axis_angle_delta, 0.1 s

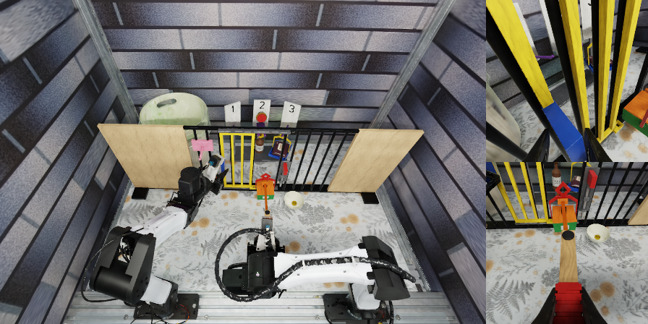R 160 -9 191, 87 -12 -47, -10 -99 5, 23. L 412 139 199, 83 -52 -21, -55 -81 -19, 34. Camera -128 70 886, 64 -1 -77, 0 -100 1

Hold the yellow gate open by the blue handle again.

right position: 1.5 0.1 0.6; rotation: 0.78 -0.51 0.36 2.5; gripper: 0.0
left position: 0.3 0.5 0.6; rotation: 0.02 -0.57 0.82 1.9; gripper: 3.3
